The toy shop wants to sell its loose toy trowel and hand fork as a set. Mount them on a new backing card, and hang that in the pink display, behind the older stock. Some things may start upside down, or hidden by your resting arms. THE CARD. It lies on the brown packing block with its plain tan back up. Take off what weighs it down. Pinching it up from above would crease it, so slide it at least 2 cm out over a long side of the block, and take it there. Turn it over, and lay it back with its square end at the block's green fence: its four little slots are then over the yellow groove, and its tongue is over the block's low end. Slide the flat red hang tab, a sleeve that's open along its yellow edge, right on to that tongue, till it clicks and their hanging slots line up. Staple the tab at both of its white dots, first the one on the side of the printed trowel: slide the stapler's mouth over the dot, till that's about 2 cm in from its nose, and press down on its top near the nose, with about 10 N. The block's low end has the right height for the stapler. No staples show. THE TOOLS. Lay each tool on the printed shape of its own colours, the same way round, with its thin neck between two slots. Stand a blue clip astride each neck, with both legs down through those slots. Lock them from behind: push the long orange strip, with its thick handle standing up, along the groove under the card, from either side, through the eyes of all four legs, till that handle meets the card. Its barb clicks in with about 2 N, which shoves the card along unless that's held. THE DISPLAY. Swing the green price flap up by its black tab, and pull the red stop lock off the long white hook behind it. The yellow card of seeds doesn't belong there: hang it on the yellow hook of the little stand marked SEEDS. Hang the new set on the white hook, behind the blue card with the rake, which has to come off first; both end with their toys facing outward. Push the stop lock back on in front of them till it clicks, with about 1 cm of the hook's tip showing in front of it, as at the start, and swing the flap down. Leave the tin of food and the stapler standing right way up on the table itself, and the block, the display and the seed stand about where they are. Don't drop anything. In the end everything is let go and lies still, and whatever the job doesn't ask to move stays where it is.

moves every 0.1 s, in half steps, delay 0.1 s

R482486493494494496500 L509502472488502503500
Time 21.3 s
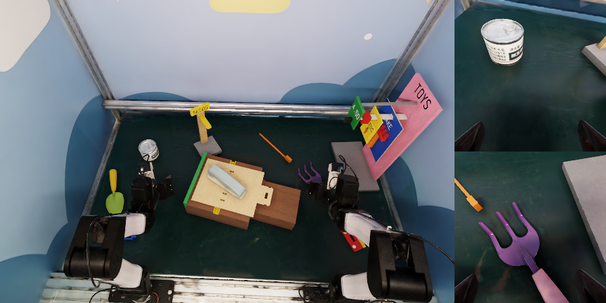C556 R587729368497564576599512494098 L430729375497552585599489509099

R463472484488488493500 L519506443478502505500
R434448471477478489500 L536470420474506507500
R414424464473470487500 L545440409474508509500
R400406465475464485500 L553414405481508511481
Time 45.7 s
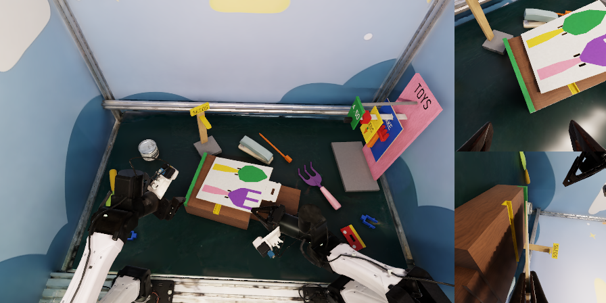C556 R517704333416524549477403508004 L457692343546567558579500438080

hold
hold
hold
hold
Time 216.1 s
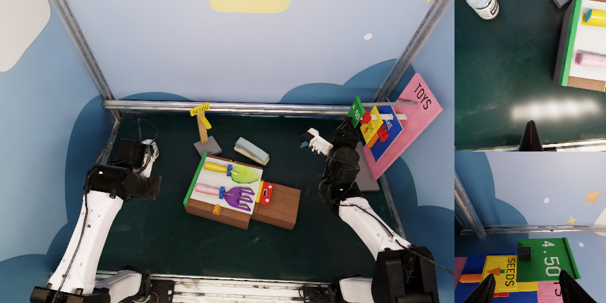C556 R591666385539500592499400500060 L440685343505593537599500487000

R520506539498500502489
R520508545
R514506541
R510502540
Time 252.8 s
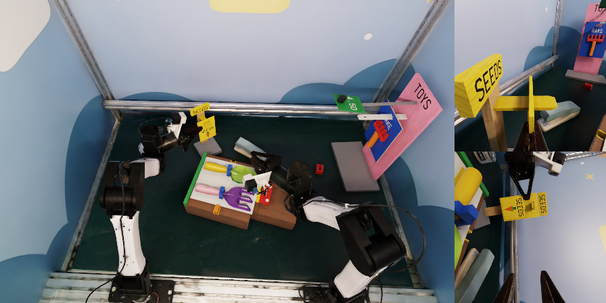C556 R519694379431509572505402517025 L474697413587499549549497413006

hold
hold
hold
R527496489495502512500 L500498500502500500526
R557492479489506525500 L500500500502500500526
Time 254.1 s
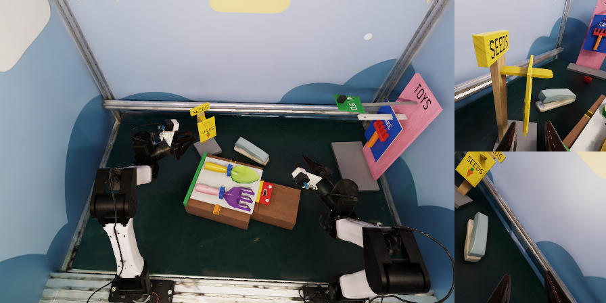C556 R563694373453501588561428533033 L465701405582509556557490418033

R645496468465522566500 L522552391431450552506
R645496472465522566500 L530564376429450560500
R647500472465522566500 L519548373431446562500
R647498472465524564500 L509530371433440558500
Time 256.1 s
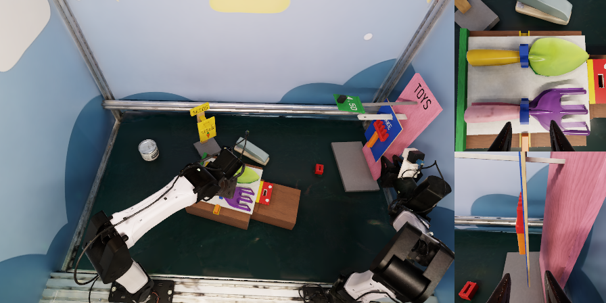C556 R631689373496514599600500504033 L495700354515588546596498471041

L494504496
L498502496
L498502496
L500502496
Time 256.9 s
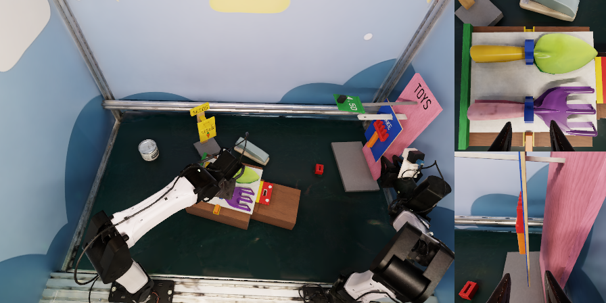C556 R631689373496514599600500504033 L493701354513588545596500472041

R499502520500500496500 L500516500
R500504540502500494500 L498530500
R501508556500500494500 L500538502
R499512562 L506530508
R500506542 L513518513506500494500
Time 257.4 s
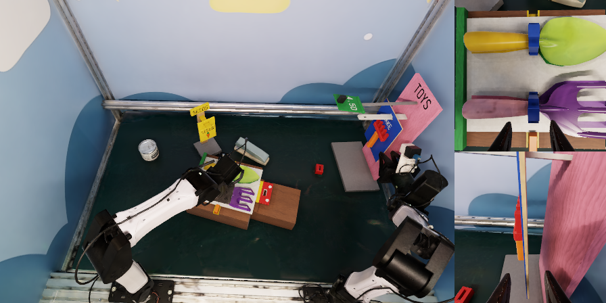C556 R631690378496515599600499504033 L491707352510590543596502472041

R501500522 L515516513506500492500
R502496508 L515510513506500492500
R502496504 L513504511506500494500
R500496504 L513498511506500494500
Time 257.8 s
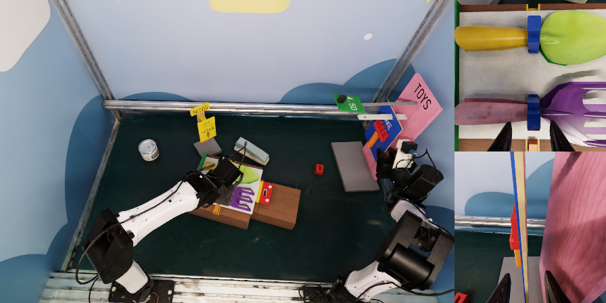C556 R632691382497516599600498504033 L492711352511590543596502472041

R498496504 L513496509504500494500
R498496504 L511496509504500496500
R498498504 L508498508
L508498508
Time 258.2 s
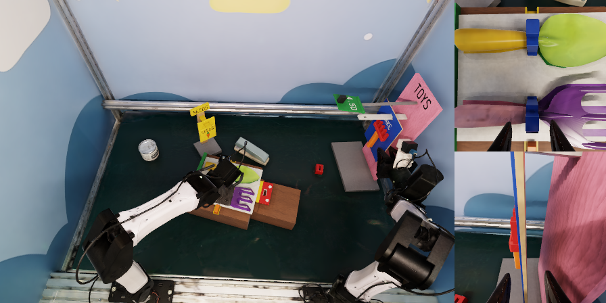C556 R632691382497515599600497503033 L492710353512589544596501472041

L506498506
L504500502
hold
hold
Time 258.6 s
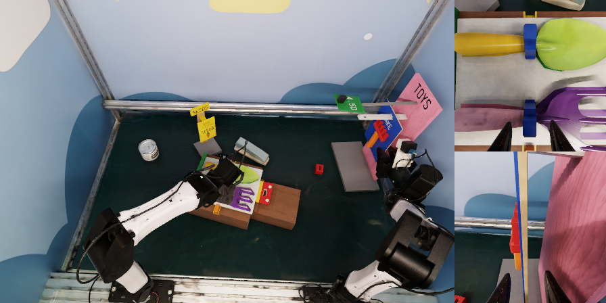C556 R632691382497515599600497504033 L493710354513588545596500472041

hold
R500500500500500500467 L500500500500500500464
R500500500500500500467 L500500500500500500464
R500500500500500500487 L500498500500500500483
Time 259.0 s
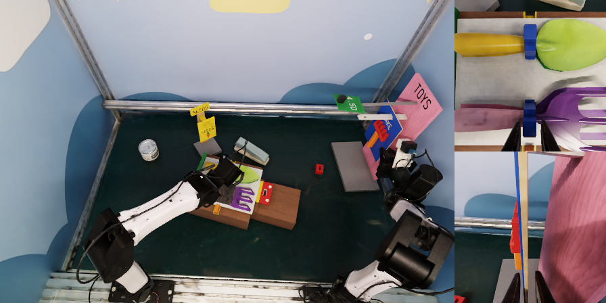C556 R632691382497515599600497504009 L493710354513588545596500473017

L500500500500500500494
L500500500500500500494
L500500500500500500494
R480504493499500510498 L498462498502500498490
R457510484495500520498 L496426496
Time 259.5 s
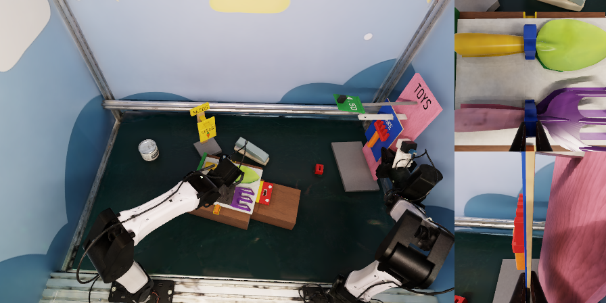C556 R632691382497515599600497504004 L493710354513588545596500473012

R435506483497502520497 L469398488496504500490
R423502482499502516497 L445382477492508504490
R421502484499504512497 L423370482496508502490
R423502486498506508497 L407354487502508498490
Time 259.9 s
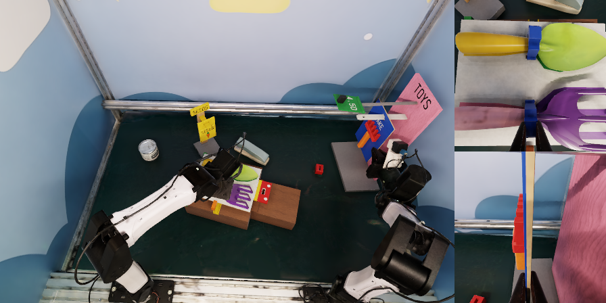C556 R622691382495515599600502505004 L490701353511590542596501472012

R427504484498508506497 L416352496510506493490
R429506484496508506497 L428362502514502491490
R433506483496510506497 L448402499510504495490
R437506483496510506497 L460436496504504500490
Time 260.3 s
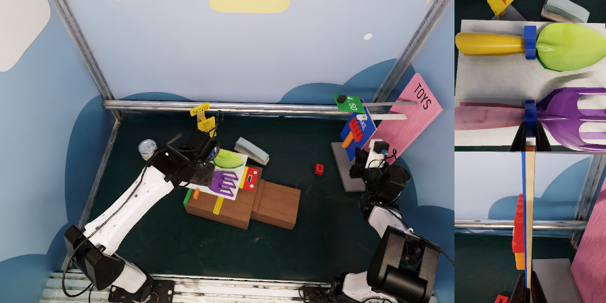C556 R608690382494514599600503506004 L477682356511589544597500474012

R433516476493510514497 L474458491
R428526468491510522497 L486464493504506498490
R417534448489518549497 L496466496506506496490
R410538435488526573497 L500466498508506494490
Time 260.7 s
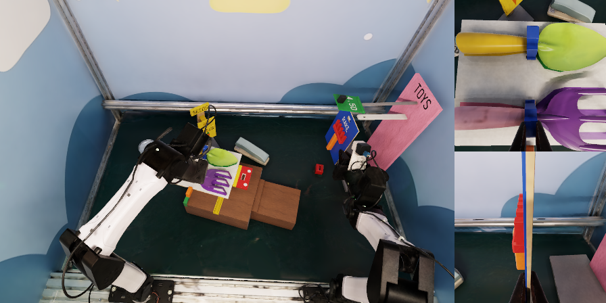C556 R593692380493516598599508506004 L473680355509590542597502474012

R400536423490528583497 L500464502508504494490
R400534421492528585497 L502464502510504491490
R398526423496528584497 L502468502510502493490
R400518425501528586497 L500480500506502496490
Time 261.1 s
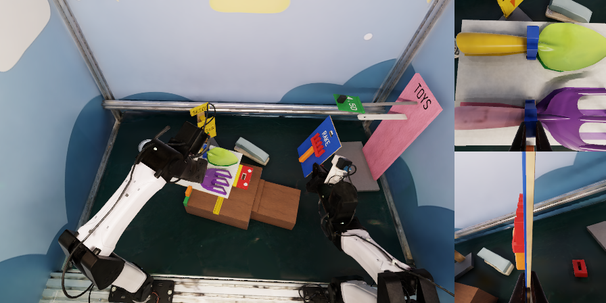C556 R570696368489519598591542502004 L473678355511590542596501473012

R396516429501524586497 L500484500506500496490
R396512433503524588497 L500486500506500496490
R389498438505520592497 L500490500
R379488442505518596497 L502494502
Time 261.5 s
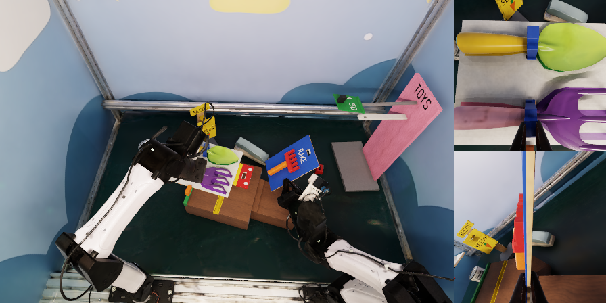C556 R544700356482518597569573499004 L473676354512589544596501472012

R379490440503516594497 L502500504
R375488442501516594497 L502504506
R373498439497512586497 L502504506
R369510437494508578497 L502504506
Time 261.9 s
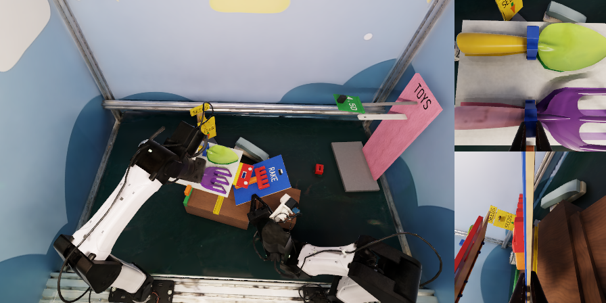C556 R516704344474513596537593498004 L473675354513588545596500472012

R379514442493506564497 L502504504
R389520446493504552497 L502504502
R432528466496506538497 L500506502
R467540482498508530497 L500506502
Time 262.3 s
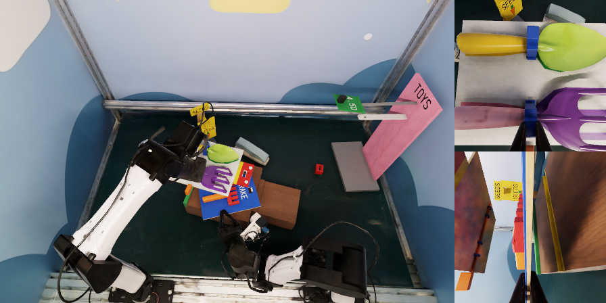C556 R492708333467508594510599495004 L473675355513588545596500472012

R500550498499510514497 L500506502
R512550503498508506497 L500506500
R512526503500506504497 L500506500
R510510501500504504497 L500506500
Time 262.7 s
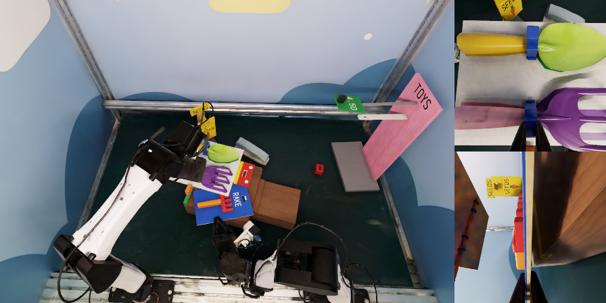C556 R489716331468507595503600494004 L473675355513588546596500472012

R510504501 L500506500
R510504501 L500506500
R510508501 L500506500
R510510501 L500506500
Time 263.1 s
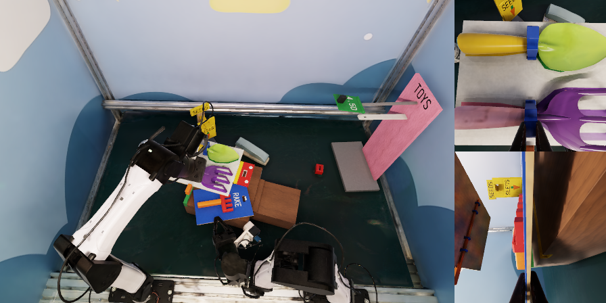C556 R489716331469506595500600494004 L473675355513588546596500472012

R508510502 L500504500
R508510502
R508510500
R506508500
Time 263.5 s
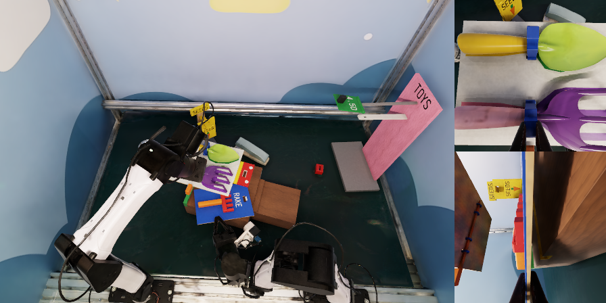C556 R489716331470506595500600494004 L473675355513588545596500472012

R504508500
R502506500
R502504500
hold
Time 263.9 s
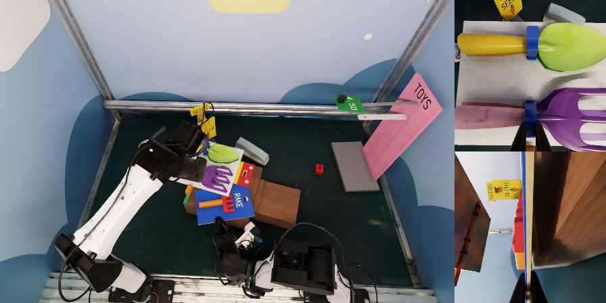C556 R490717331470506595500600494004 L473675355513588545596500472012

hold
hold
hold
R500504500 L526508507503490486490
R500510498 L555516515507480472490
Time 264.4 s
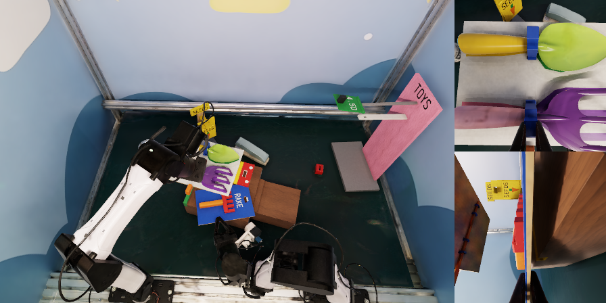C556 R490717331470506595501600494004 L473676355513588545596500473011

R500508498 L592504533517464447490
R500506498 L623480548530452424490
R500502498500500502540 L620476538530458428490
R500502500500500502540 L607480522527466439490
